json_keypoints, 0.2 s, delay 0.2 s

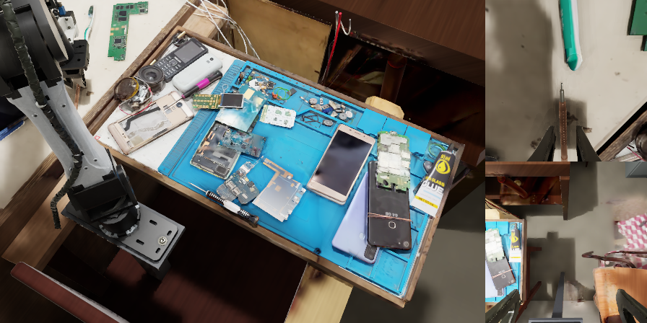R 271 -352 308, 49 0 -87, 0 -100 0, 93. L 190 555 31, 6 3 -100, 56 -83 1, 23. Camera -122 -2 709, 41 23 -88, 48 -88 0
{"right": {"points": [212.3, -351.5, 412.7, 271.2, -295.3, 308.0, 270.8, -408.5, 308.1]}, "left": {"points": [183.6, 551.6, 150.5, 202.5, 537.1, 30.9, 178.4, 573.0, 30.5]}}

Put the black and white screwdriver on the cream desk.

{"right": {"points": [212.2, -351.4, 412.8, 271.1, -295.2, 308.1, 270.7, -408.4, 308.2]}, "left": {"points": [212.3, 476.5, 213.2, 225.4, 456.4, 93.6, 218.4, 500.0, 93.7]}}
